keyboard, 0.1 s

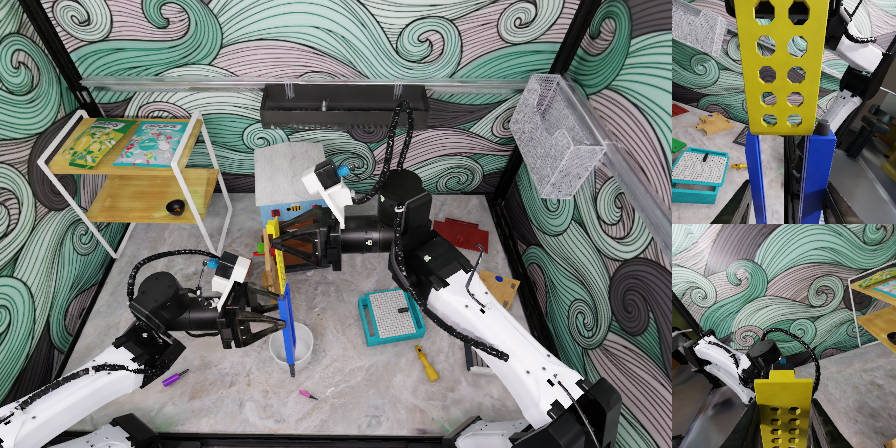R -83 448 356, -100 4 0, 2 36 93, 34. L -94 583 300, 100 -4 -1, -3 -36 -93, 49. Camera 885, 0 76 65, 100 0 0

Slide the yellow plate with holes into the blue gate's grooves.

R> f1 x34 L> x43
